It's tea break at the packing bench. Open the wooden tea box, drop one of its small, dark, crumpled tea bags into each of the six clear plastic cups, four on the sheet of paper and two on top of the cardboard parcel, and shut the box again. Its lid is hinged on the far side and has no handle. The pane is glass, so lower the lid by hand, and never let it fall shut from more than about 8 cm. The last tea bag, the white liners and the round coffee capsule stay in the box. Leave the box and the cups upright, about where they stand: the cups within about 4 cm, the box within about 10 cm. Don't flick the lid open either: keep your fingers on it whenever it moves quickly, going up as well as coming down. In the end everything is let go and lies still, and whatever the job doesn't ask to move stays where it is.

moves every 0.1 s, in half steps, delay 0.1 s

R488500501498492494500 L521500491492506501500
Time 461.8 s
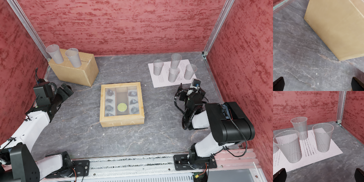C557 R573680380520517596598502479095 L399676364486562577578459547096

R476502502499484488500 L541502483486512505500
R460502503497472480495 L564498474478518506491
R448502502498462472495 L570486471477520510491
R440500502498456468495 L568476471477520514491
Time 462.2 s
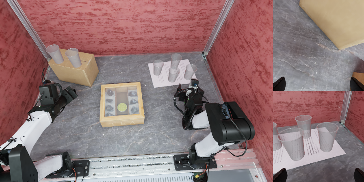C557 R571681381514518597599497486092 L407680361492570571581463545090

R436500500498454466500 L566478468475520514495
R434498498502452464495 L565486464471520516492
R432500495504452464500 L563490460469520516495
R430498491506452464495 L561494458469518516493
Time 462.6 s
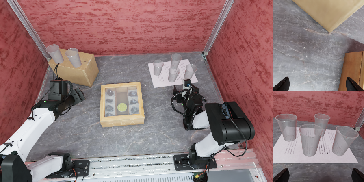C557 R561681381493519598598481511086 L422677357498578562590474536079

R431498489508452464500 L561500458467518516495
R431494485510450465495 L559502456465516516492
R431494481512450467500 L559500458467514516495
R431494479514450467495 L553498459469512514494
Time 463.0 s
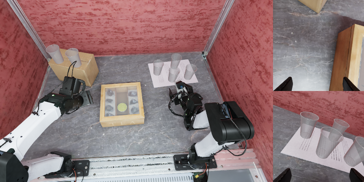C557 R552682379474519595589466531080 L434677351501587549595484525070

R433494477516450467500 L547498461471510514500
R434494473518450469495 L538498465473508512494
R434494469520450469500 L536498466475508512500
R436494468522450469495 L530498468479508513495
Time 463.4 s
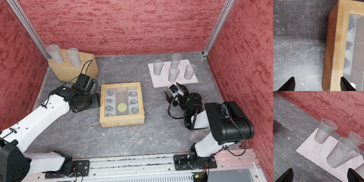C557 R544681376456518588574451547074 L444677347501593537598491518063

R436494464524450472500 L528496472481506511500
R438494462526450474495 L524496476483506511500
R441494460528450474500 L520496477483504511500
R443490456530450476500 L517496479485504509500
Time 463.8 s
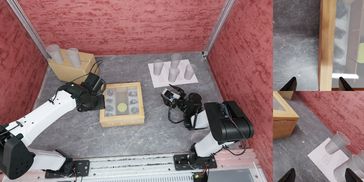C557 R537681372441517579557440555069 L449677344501595530599495513061

R445488454532450476500 L515496479485504509500
R447488450534450478494 L515494481487504507495
R449488448533450480494 L515494481487502507495
R451488447535450482494 L509496483490500505500
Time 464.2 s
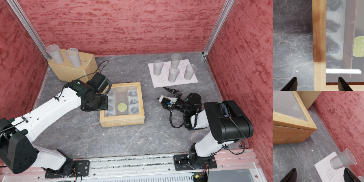C557 R530680366425514565535426557063 L453677342499597525600499509056

R454488445535450482500 L501496486492498505500
R458488443537450484495 L497496488494498504500
R462490443537452486500 L497496492496498504500
R471492456527464492500 L499496492
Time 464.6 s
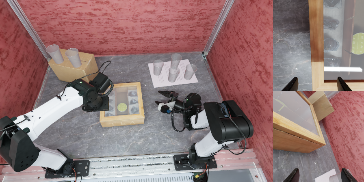C557 R524679359413511549517415550057 L453677341498597523600500509056

R475492460524468494500 L499496492
R478494462524470496500 L499496492
R478494462522470495500 L498496494
R482496469518476497500 L498496494
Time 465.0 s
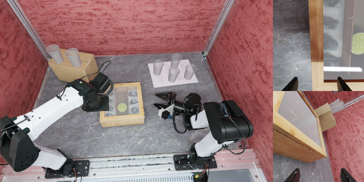C557 R522678355408509539509410543057 L454677341498597523600500509056

R484496473516478497494 L498496494
R488498475514480497494 L498496496
R488500475514480497500 L498496496
R488500475512480497500 L498496496
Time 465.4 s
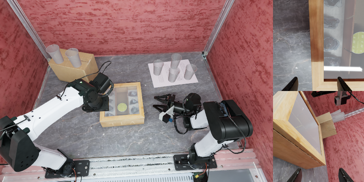C557 R520677351405507530504406535052 L454677341498597523600500509056

R488500477510482497500 L498496496
R489500483506486498500 L498496496
R491502487502490498500 L496496498
R495502492500494500500 L498496498
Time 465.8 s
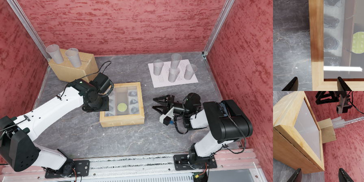C557 R519676349403507525501405530052 L454677341498597523600500509056

R494502496 L498498498
R496502496
R496502496 L498498498
R496502496 L498498498
R496502496
R496502496
R496502496
R496502496
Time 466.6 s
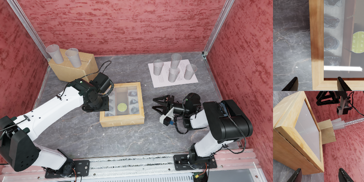C557 R519676348403507524501405530052 L454677341498597522600500509056

R496502498
hold
hold
hold
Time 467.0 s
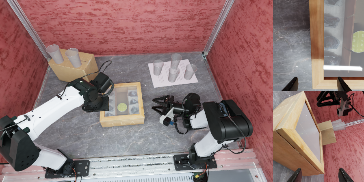C557 R519676348403507523501405530052 L454677340497598522600501509056

hold
hold
L495518510504500500500
L495536518508500501500
L495558520510500501500
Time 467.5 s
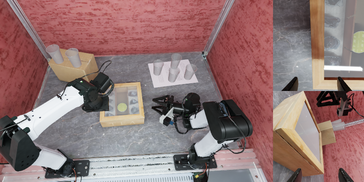C557 R519676348403507523501404530052 L454678341497597523600501510056

L493572518508500503500
L497564518508502501500
L501552518508502499500
L501532514508502499484
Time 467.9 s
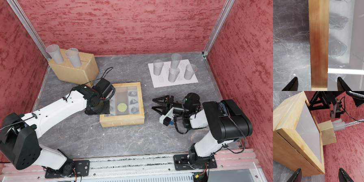C557 R519677348403507523501405530052 L453686342495597524599502510056

L499520512506502498484
L494520504502502500466
L488520497498502504474
L490514495498502504486
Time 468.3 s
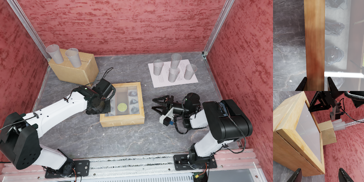C557 R519677348403507523501405530052 L453687344496596528599501510024

L494508496496502500492
L494492496490502499492
L494474498482502499492
R488486503502490502500 L498454500470504498490
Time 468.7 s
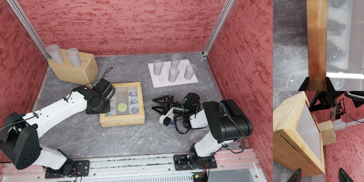C557 R519677348403507523501405530052 L453686344496597525599501511024

R476470506502480504500 L496442502462504497490
R460474505502476504500 L496440506460504495490
R450488499498476502500 L494440506458504495490
R443506490492476499500 L492458501472504496490
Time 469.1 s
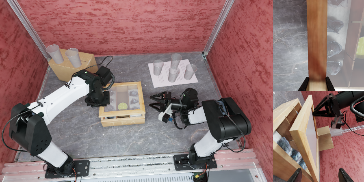C557 R513672349401504512499404527052 L454677346498600505599502510024

R438508492494478500500 L492476495484504497490
R450504499496484500480 L493488489494502498490
R462502501496488500480 L495490492
R482500503498496500469 L496490494498502498514
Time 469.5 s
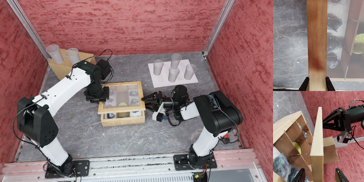C557 R503673348400505500495404529032 L454675347499600499600501510024

R492500503498498500479 L496490494498502498513
R500504502498502500489 L496490494498502498510
L494494494
R500494504 L495496492
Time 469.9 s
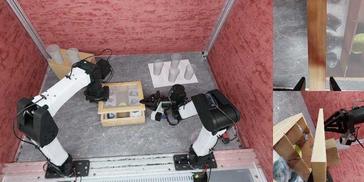C557 R503674348400505498494405531012 L454675347499600499600501510035

R500494504 L496496494
R500494504 L492474501508502499510
R500494504 L485452507516502499510
R500494504 L463444508520502499508
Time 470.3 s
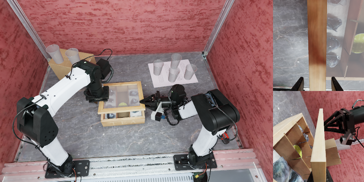C557 R503674348400505498494405531012 L454674348498600501599502510045

R500494504 L444438504520502499500
R499480510494502500500 L424450499516502501500
R499466514484502501500 L416464492510504503500
R498444526470502500506 L423480489506506502500
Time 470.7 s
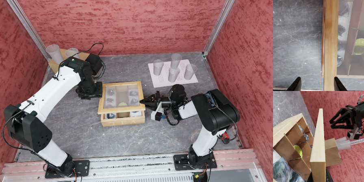C557 R502674348400505498494406533012 L446666350499600510599500512047

R498426536460504497506 L427488483502508502500
R499420544452504495500 L437490484502510502500
R499424546444504494500 L443490484504510500500
R501438546438504492500 L451490485504510500500
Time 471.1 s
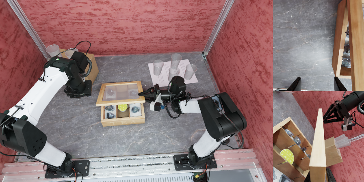C557 R501664353400506498494413548018 L435664350498599512599501513047

R503444548437504490500 L457492485502508498500
R504446554437504490500 L463492487502508498500
R506446559439506490500 L467494488502508498500
R506456561436506492500 L471494486502508498500
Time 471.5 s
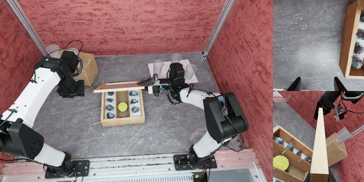C557 R499652363400509497492431572018 L427662350497599514599502512047

R506468563434506492500 L475494484502508496500
R506478565430506491500 L479494485502508496500
R506482567430506491500 L481496485502506496500
R507488569430506493500 L489498487500506496500
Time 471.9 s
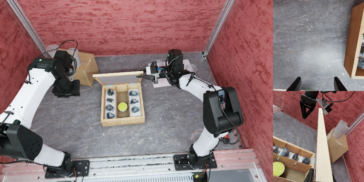C557 R498646373401511498492450586018 L423661349496599515599502512047

R508492567432506493500 L497500488500506496500
R507498569432506493500 L501500488500506496500
R505502569430506493500 L503500488500506494500
R507508569430506493500 L503500488500506494500
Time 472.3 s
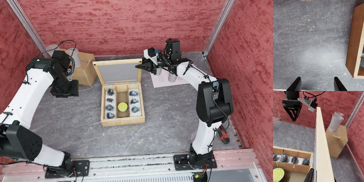C557 R496643388401514498495478598018 L421661349496599515599502511047

R508512567430506495500 L503500488500504494500
R511514541446504496500 L503500488500504496500
R512518535448504496500 L503500488
R512516531452502499500 L503500488
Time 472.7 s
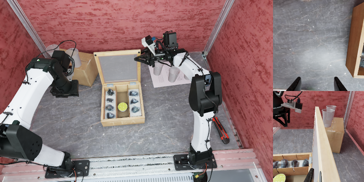C557 R495644398401516498499503600018 L422661349496599515599502510047

R509512539456502499500 L501500488
R512512525466502500500 L501500488
R513512517468500500507 L503500490
R513510513470500500507 L503500492
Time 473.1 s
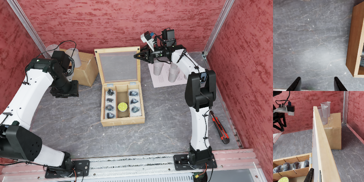C557 R495646403402517498501518598021 L422661349496599515599502510047

R511508517474500500500 L503500492
R513510513476500502500 L503500492
R513510511478500503500 L503500492
R513510511478500503500 L503500492
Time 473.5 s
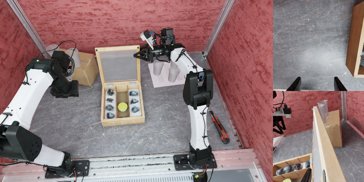C557 R494647406402518498503526597024 L422661349496599515599502510047

R511508515480498503500 L500500494
R513506511482498501500
R514504503486498501500
R514500495488498503500
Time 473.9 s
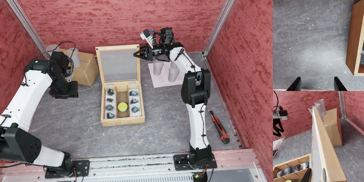C557 R494649409402518498504532595025 L421661348497599515600501509047

R515500493492496503500
R515500493492496503500
R515498493494496504500
R515498493494496504500
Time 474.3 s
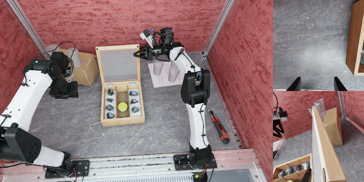C557 R494649409402518498504534594025 L421661347498599515600501509047

R515498493494496504500
R515498493494496504500
R515498493494496504500
R515498493494496504500
R512498495496496504500
R508496497
R504496496
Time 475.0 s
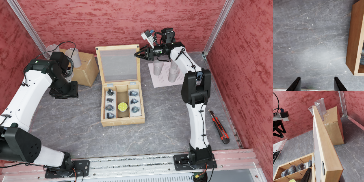C557 R496649409402518497504538593025 L421661348498599515600501509047

hold
hold
R504500504502498502515
R507500511502500502515
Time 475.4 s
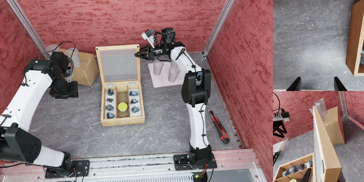C557 R496649409402517496503538592031 L421661348498599515600501509047

R507502517498502500525
R509506519494504500518
R525506520494510500514
R543506517494516500505
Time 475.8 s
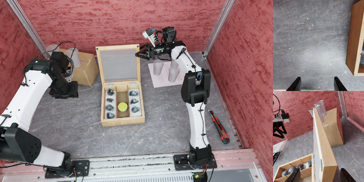C557 R497648411401517497504538592058 L421661348498599515600501509047

R565502518496524500500
R579476517504530498500
R556452500519520491500
R527446482527508482500
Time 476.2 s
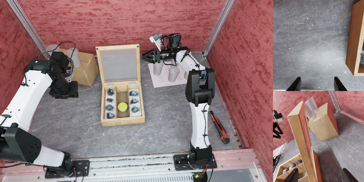C557 R507656413402518504513548587060 L421661348498599515600501509047

R505470458526496468500
R498500440523488455500
R499522426518484447500
R500546416512482443500
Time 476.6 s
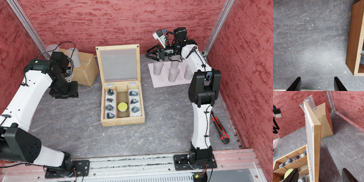C557 R511649409405530507517532593060 L421661348498599515600501509047

R502566412506482440495
R506566412506482438495
R508552416510480439495
R510538416514480441500
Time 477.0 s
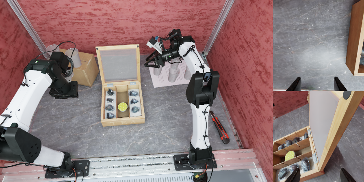C557 R510659398415553499516528595055 L421661348498599515600501509047

R509528420518480441500
R511526423518480441500
R509530428518480441500
R509536430516480441500
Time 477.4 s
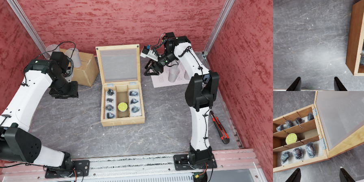C557 R509663388430572495511518598054 L421661348498599515600501509047

R507542430516480441495
R507544432516482441495
R504542436518482441495
R502538446520482441500
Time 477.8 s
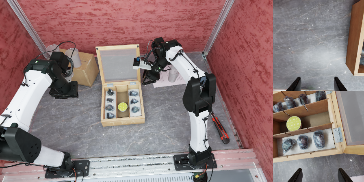C557 R507670378449585491505514599050 L421661348498599515600501509047

R508522466519488455500
R510520475517492459500
R512518477517494461500
R510516477517494463500
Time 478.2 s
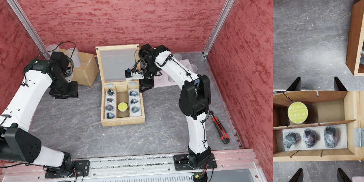C557 R504677371469595492497508600048 L421661348498599515600501509047

R509510481514496471500
R507508482512496473500
R511506487512498475500
R511506489512498477500
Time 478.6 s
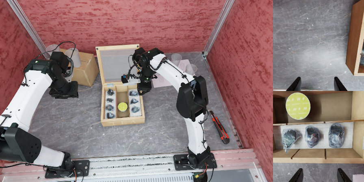C557 R503679368479598494494505600048 L421661348498599515600501509047

R509508485510498477500
R509510485508498476500
R511514483508498476500
R511514483506498476500
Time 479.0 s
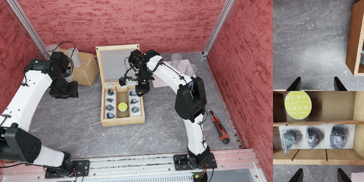C557 R501680367485599497491502600048 L421661348498599515600501509047

R515514487503500480500
R517512489503500482500
R518512493501502484500
R518510493501502486500
